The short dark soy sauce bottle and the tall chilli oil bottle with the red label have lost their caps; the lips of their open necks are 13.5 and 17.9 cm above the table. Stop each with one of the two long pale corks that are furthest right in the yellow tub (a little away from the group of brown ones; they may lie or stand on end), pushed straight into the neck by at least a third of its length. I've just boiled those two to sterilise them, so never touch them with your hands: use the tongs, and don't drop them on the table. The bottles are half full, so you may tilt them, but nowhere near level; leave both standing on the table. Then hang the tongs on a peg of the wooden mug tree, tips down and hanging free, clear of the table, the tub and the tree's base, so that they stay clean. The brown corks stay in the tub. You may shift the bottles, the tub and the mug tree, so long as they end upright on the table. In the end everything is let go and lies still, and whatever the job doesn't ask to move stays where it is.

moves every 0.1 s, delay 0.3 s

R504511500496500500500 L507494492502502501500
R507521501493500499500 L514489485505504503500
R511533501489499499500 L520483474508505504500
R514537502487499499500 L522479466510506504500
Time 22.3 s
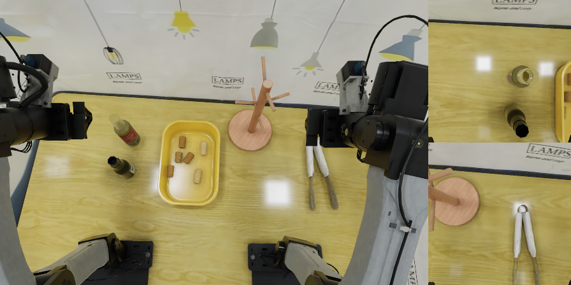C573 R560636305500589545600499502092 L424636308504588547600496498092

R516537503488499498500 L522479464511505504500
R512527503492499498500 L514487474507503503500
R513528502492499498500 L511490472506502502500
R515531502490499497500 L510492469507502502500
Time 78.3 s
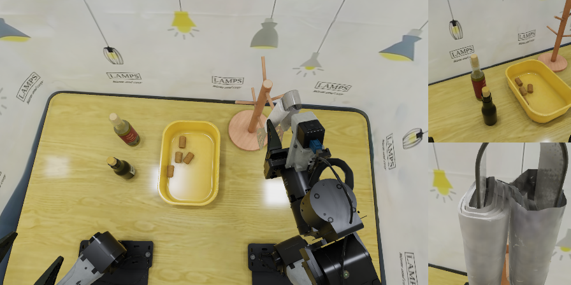C573 R532619300483514598598498517041 L424629246541529586590502456092

R499494507
R498494505
R496493503
R496493503
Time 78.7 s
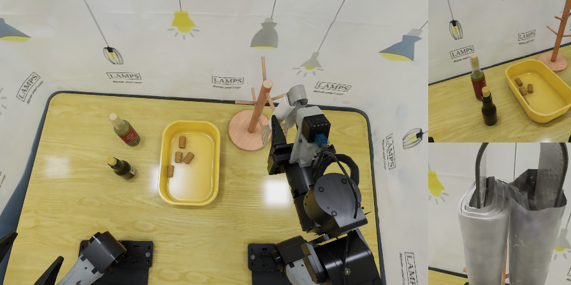C573 R534619302486516598599498514041 L424629246541529586590502456092

R496493503
R496493503
R497495502
R498497501
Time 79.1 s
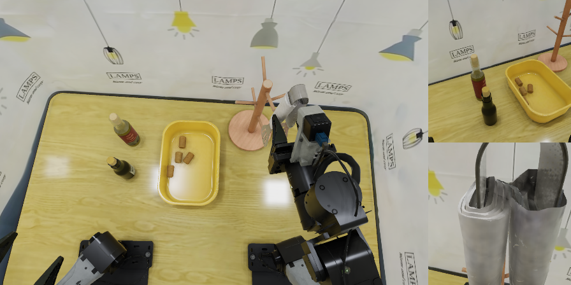C573 R534619302486516598599498515041 L424629246541529586590502456092

R498499501
R499499500
hold
hold
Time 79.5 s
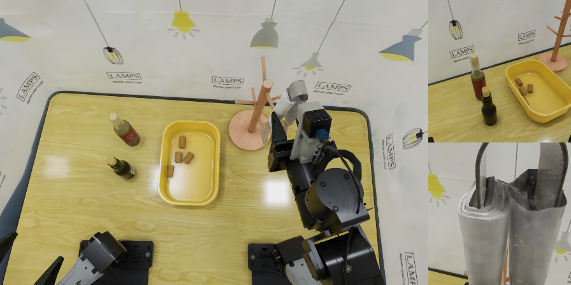C573 R533617303485516598599498516041 L424629246541529586590502456092

hold
R497500510
R495500520
R492503529
R493505532
R496517524501500500504
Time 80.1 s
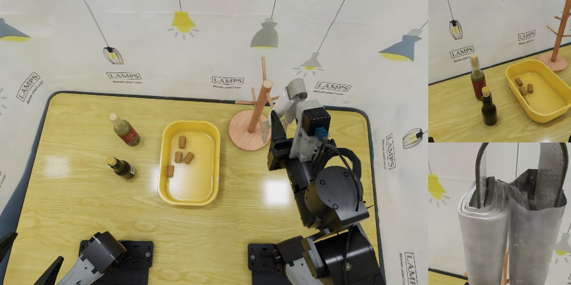C573 R532617305484515598599498516041 L424629246541529586590502456092

R499528515
R500543506
R501547502496500499500
R502540500497500499500
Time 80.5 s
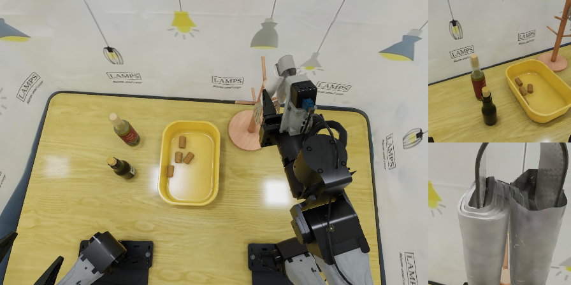C573 R530619315484514598599497516044 L424629246541529586590502456092

R503526499
R503524498
R502523498
R502525498
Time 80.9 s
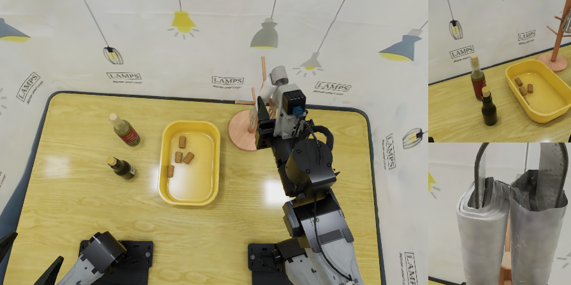C573 R530630316484516597599497517046 L424629246541529586590502456092

R501523499
R501521499
R501520498
R501521498
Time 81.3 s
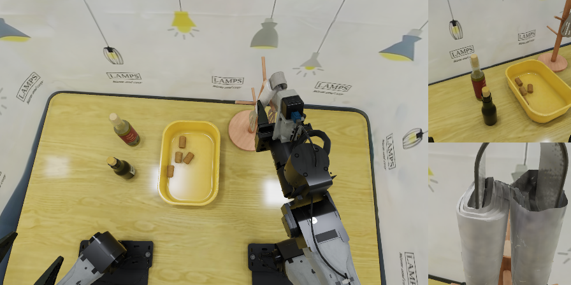C573 R530633316484515598599497517046 L424629246541529586590502456092

R501522498
R501520498
R501518498
R501515498
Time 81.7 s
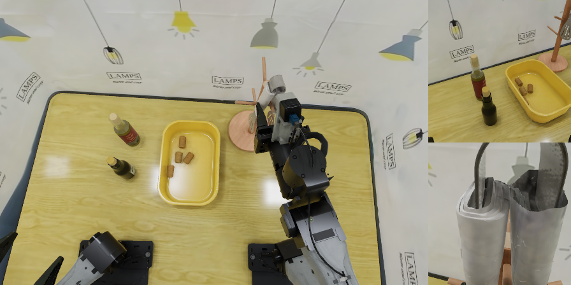C573 R530636316484515598599497517046 L424629246541529586590502456092

R501513498
R501512498
R501512498
R501510499
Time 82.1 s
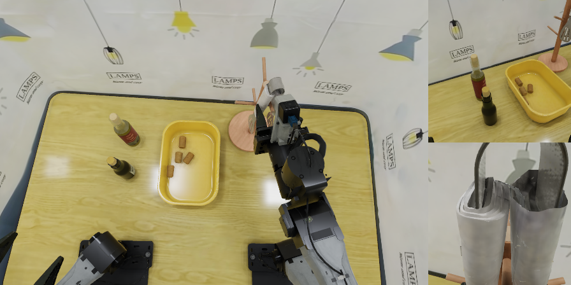C573 R530638316484515598599497517046 L424629246541529586590502456092

R501506499
R501503500
hold
hold
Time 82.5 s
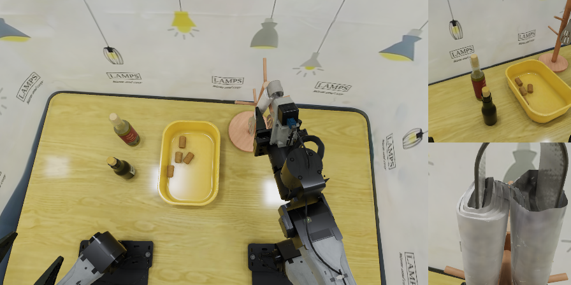C573 R530640316484517597599497517046 L424629246541529586590502456092

hold
R500499500500500501533
R500499500500500501533
R500500500500501500515
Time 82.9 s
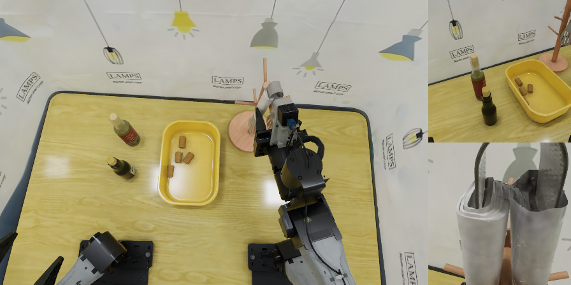C573 R530641316484517597599497517046 L424629246541529586590502456092

hold
hold
hold
R503498490
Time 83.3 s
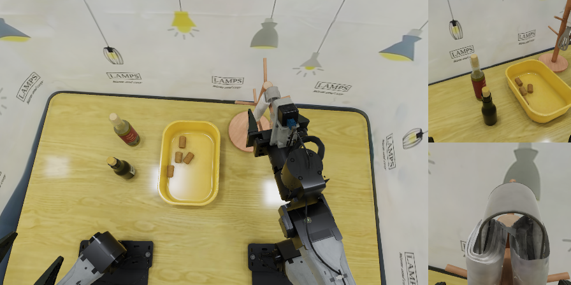C573 R530641315483516597598497517078 L424629246541529586590502456092

R506496480
R507492474
R506492475
R504494479
R504495484
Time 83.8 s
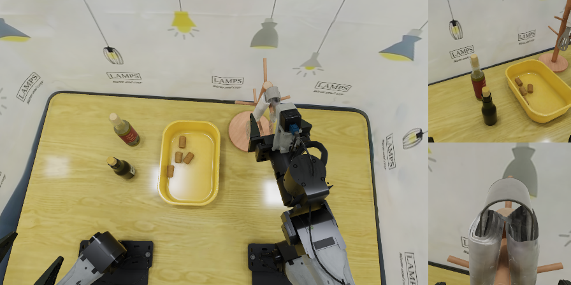C573 R531640311484517597598497517078 L424629246541529586590502456092

R503494489
R503492491
R502490492
R502488491
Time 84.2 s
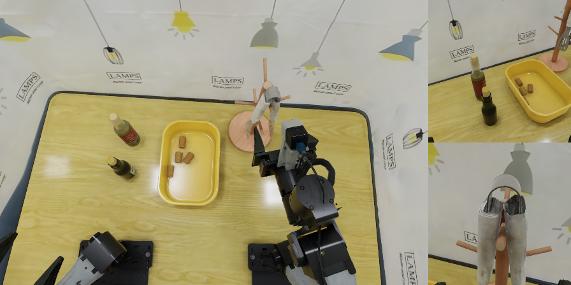C573 R533638303484516597598497517078 L424629246541529586590502456092

R502485491
R503482491503501502500
R503481491503501502500
R502484494502501502500
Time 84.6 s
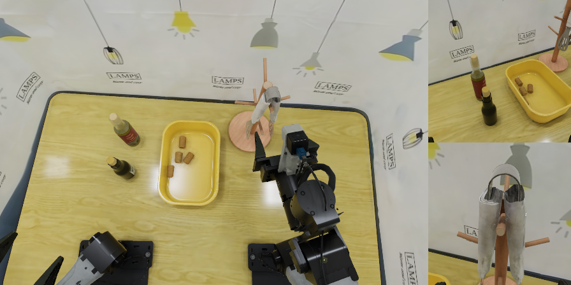C573 R533639301484518597598496517078 L424629246541529586590502456092

R501485496502501502500
R501487497502501502500
R501488498502501502500
R501488498502501502500
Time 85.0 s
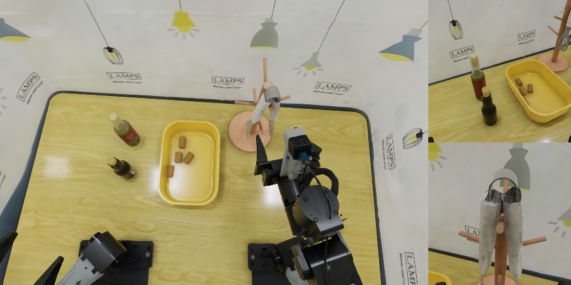C573 R533637299484517597598496517078 L424629246541529586590502456092

R501488498502500502500
R501490498
R500494499
R500498499
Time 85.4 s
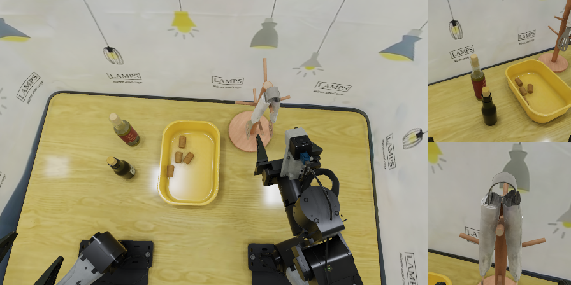C573 R533636299484516597599497517078 L424629246541529586590502456092

hold
hold
hold
hold
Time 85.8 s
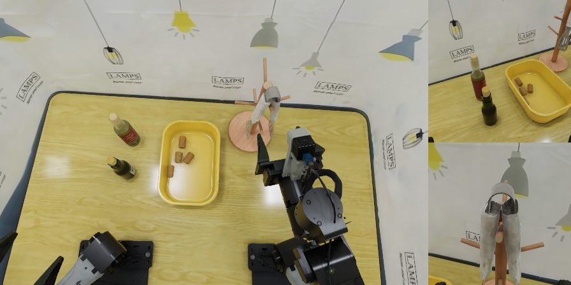C573 R533634299484515598599497517078 L424629246541529586590502456092

hold
hold
hold
hold
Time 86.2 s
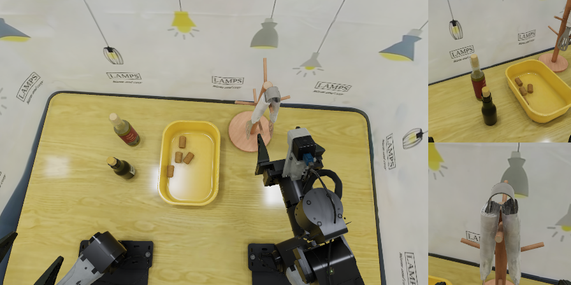C573 R533634299484515598599497517078 L424629246541529586590502456092

hold
hold
hold
hold
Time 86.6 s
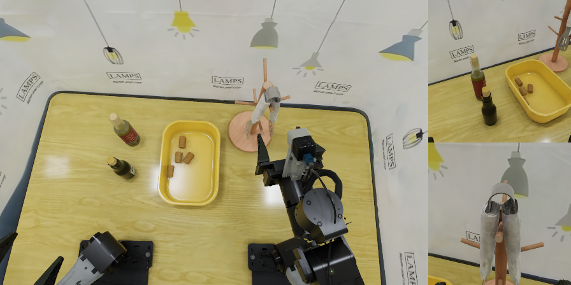C573 R533634299484515598599497517078 L424629246541529586590502456092

hold
hold
hold
hold
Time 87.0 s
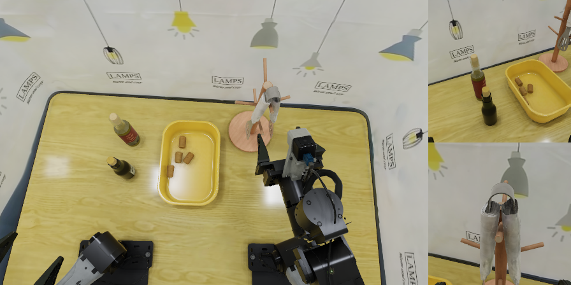C573 R533634299484515598599497517078 L424629246541529586590502456092

done
